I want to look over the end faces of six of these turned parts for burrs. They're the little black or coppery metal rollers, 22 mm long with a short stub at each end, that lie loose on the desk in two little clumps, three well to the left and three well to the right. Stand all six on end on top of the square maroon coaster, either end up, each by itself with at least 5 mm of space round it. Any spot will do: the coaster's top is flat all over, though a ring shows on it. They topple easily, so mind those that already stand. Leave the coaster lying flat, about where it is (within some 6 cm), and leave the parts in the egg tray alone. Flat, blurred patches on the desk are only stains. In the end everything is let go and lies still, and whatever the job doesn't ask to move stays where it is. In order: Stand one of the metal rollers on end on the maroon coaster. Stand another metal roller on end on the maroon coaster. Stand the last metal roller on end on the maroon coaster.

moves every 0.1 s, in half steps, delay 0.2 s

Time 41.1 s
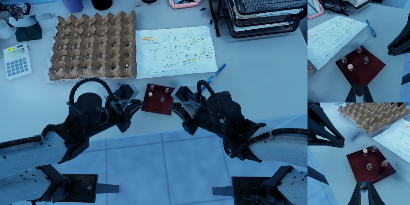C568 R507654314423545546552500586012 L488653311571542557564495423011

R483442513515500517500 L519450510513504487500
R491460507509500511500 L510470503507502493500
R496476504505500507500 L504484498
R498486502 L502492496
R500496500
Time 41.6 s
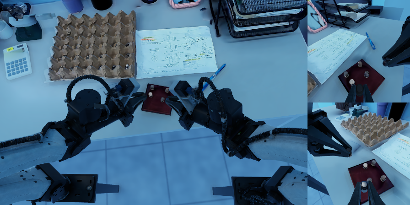C568 R504645316420535549552499586012 L491645313574533559563498422011

L500504498
L500506498
L500506498
L500506500
L498506500
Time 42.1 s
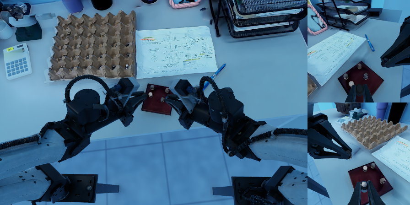C568 R504644316419533549552499586012 L492643313574531559563497422011

L498508498
L498508498
L498508498
R500506504504500502500 L498510504502500498500
R499508508507502507500 L499510510507498495500
R499526508507502507500 L499526510508498495500
R501552506 L499536508511498493500
R508572501 L494548501508498495500
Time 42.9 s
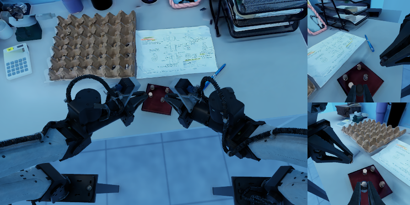C568 R503642317418529550552498586012 L492644314575531559562497422011

R510572499 L492548499508498495500
R510564497 L492538499508498495500
R510558497500502498500 L492532499508498495500
R512548497 L490524497506498497500
R512542495498502498500 L490522495
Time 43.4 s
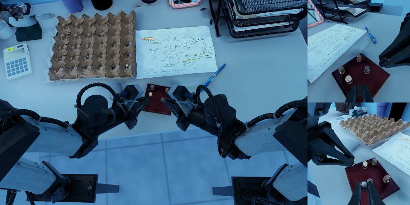C568 R502654317419530550552498586012 L493656314575532558562497422011

R515542493 L489518493504498498500
R517542491495502493500 L487522491502498500500
R517540491495502493500 L485518491
R517538489495502493500 L485518491500498502500
R517540489493502491500 L485516491
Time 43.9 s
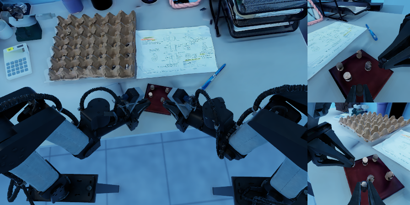C568 R502658318418529550552498585012 L493660315575531558562497422011

R519538490493502491500 L485516491
R519536490493502491500 L485516491
R517536489493500491500 L485514489
R517536489493500491516 L487512489498498502516
R517536489493500491516 L487512489498498502516
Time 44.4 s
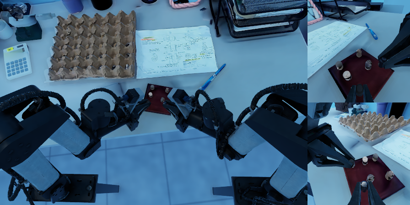C568 R502658318419529550552497585012 L493661315575531558562497422011

R519536490493502491510 L489510493498498502510
R515530491495502493500 L492506497
R511518493 L496502500
R504506498 L496502502
R515498491496500496500 L483504488493500505500
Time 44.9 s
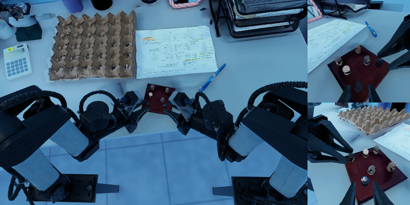C568 R503663316420533549552499585026 L492662313575532558562497422026

R526496482493500491500 L470504475487500511500
R537488471487498485500 L463494465482502517500
R545480470484500480500 L463486461478502518500
R545484472480500474500 L463496461476504524500
R545502466475498468500 L462516456469504529500
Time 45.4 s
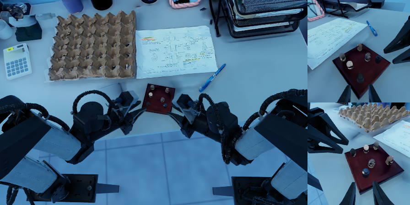C568 R507660314420535549552499585026 L488658311573533559564496423026

R545516464471498463500 L462524454465504535500
R541514465469498461500 L467514459467504535500
R528478480480498472500 L478472478480504524500
R519446494491498483500 L483444490490502517500
R514462495493500487500 L487460493493502513500
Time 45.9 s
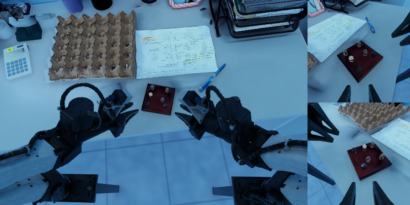C568 R512652310425546547552499585026 L483652306570545556564496423026

R512488495493500489500 L491482491493502511500
R511510491491498489500 L491506489491502511500
R511508493493498491500 L493504491493502509500
R506500497497498494500 L496496496497502506500
R504496498 L498490498
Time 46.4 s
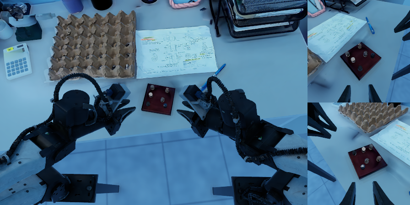C568 R514646310426550546552499585026 L482647306568549554564496423026

R502492498 L500486500
R500488500 L500486502
R498488500 L500492500
R498494500
hold
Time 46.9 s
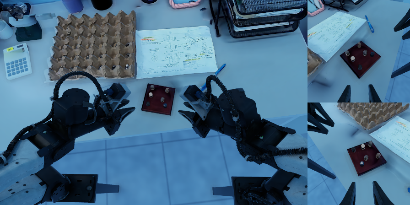C568 R515647309428552545552498585026 L481646305567551553563497423026

hold
hold
hold
hold
hold
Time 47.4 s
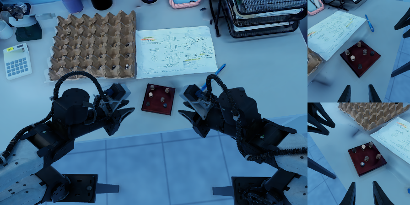C568 R515646309427552545552499586026 L481647305567552553563497423026

hold
hold
hold
hold
hold
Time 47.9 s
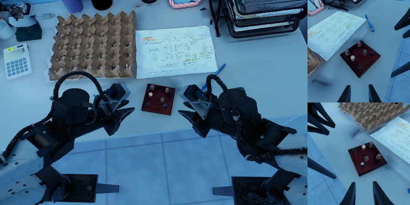C568 R514646309427552545552499586026 L481647305567552553563497423026

hold
hold
hold
hold
hold
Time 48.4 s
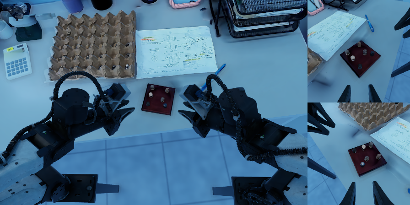C568 R515646309427552545552499586026 L481647305567552553563497423026

done
